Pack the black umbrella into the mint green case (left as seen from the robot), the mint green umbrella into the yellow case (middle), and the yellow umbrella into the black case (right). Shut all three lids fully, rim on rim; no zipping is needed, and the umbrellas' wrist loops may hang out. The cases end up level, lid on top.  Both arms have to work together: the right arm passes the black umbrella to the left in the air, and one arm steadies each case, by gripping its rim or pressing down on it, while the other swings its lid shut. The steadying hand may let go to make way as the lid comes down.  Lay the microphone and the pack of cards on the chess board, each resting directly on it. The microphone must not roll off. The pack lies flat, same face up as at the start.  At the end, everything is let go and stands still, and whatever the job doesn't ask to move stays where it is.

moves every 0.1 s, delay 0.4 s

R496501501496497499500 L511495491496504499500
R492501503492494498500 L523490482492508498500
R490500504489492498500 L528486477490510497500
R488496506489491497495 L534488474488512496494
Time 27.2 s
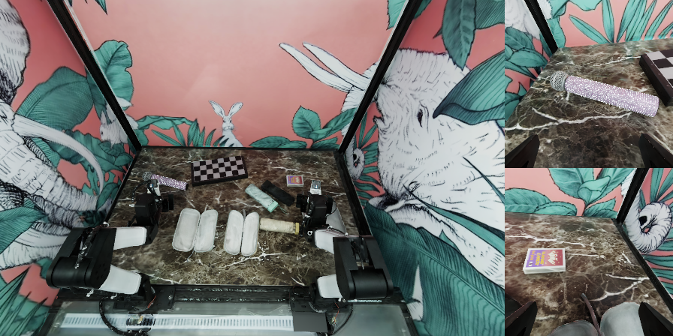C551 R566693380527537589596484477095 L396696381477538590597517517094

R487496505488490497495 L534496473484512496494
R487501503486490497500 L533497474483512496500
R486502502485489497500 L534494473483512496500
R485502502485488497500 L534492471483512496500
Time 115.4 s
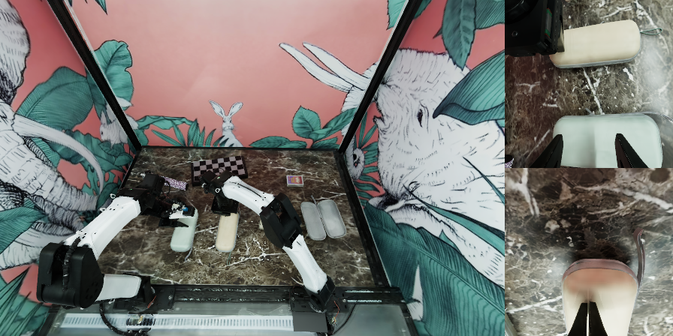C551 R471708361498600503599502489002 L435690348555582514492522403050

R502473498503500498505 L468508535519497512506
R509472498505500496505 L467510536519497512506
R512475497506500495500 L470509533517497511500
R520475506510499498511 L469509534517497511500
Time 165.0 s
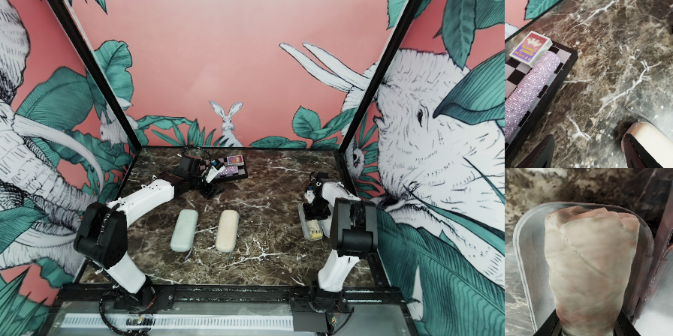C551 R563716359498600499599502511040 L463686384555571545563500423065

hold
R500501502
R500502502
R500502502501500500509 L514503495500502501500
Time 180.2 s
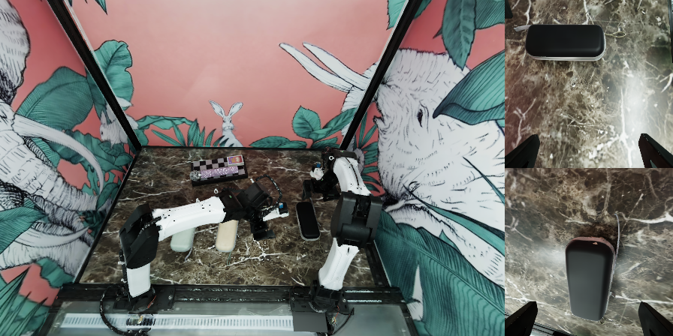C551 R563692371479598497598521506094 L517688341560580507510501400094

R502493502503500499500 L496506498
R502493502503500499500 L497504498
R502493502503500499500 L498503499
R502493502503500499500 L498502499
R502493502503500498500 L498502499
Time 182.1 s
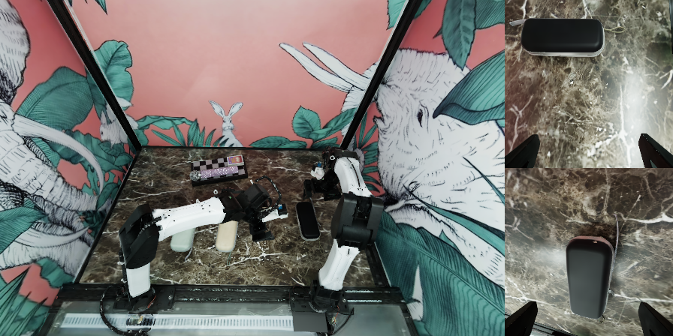C551 R563690371479598499598521506094 L516690340559580506510500400094

hold
hold
hold
hold
hold
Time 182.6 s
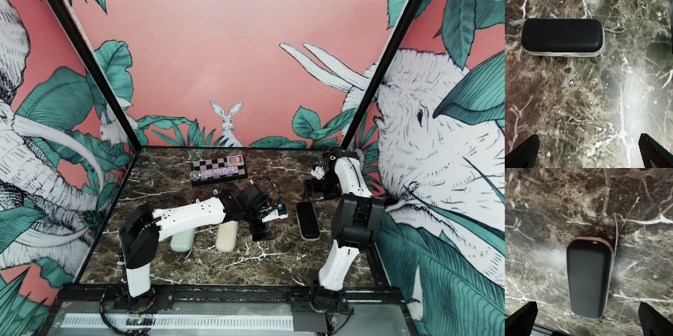C551 R563690371480598500598520506094 L516690340559580506510500400094

hold
hold
hold
hold
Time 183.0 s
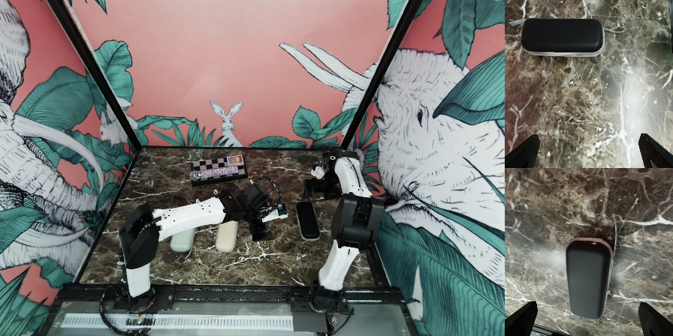C551 R563690371480598500598520507094 L516690340559580506510500400094

done
